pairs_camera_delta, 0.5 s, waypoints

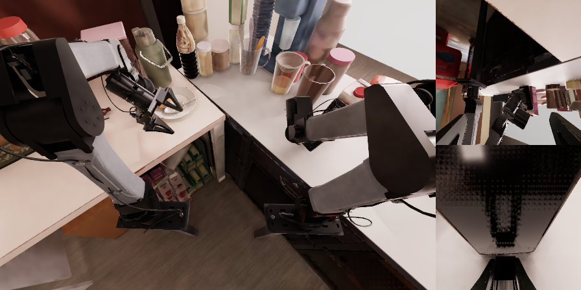R 349 -39 623, 70 -3 72, 48 76 -44, 23. L -135 -81 546, 72 46 52, 17 -85 50, 91. Camera 558, -4 -51 -86

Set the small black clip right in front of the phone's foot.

R: position x=+2 y=+7 z=+9 rotation rx=-2.8 ry=-0.9 rz=-0.8 grip=-12 | L: position x=+0 y=+0 z=+0 rotation rx=+0.0 ry=+0.0 rz=-0.1 grip=+1
